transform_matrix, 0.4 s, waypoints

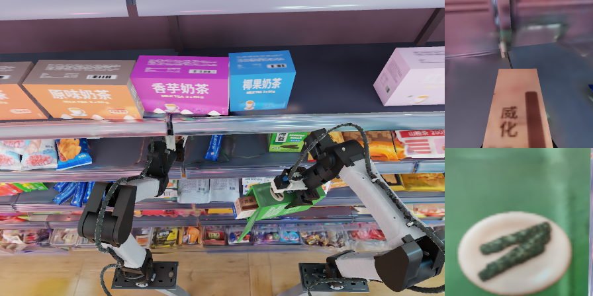R 192 -134 128, -12 60 -79, 96 27 6, 70. L 458 231 52, 94 -19 -28, -19 -98 0, 36. Camera -123 33 837, 57 2 -82, 1 -100 -2
right matrix: -0.244 0.962 -0.118 0.192 0.756 0.265 0.598 -0.134 0.607 0.056 -0.793 0.128; gripper: 0.070
left matrix: 0.275 -0.195 0.942 0.458 -0.052 -0.981 -0.188 0.231 0.960 0.003 -0.279 0.052; gripper: 0.036

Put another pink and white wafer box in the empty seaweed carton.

right matrix: -0.244 0.962 -0.118 0.193 0.755 0.265 0.599 -0.134 0.608 0.057 -0.792 0.128; gripper: 0.069
left matrix: 0.258 -0.458 0.850 0.313 -0.169 -0.888 -0.427 0.209 0.951 -0.033 -0.307 0.087; gripper: 0.035
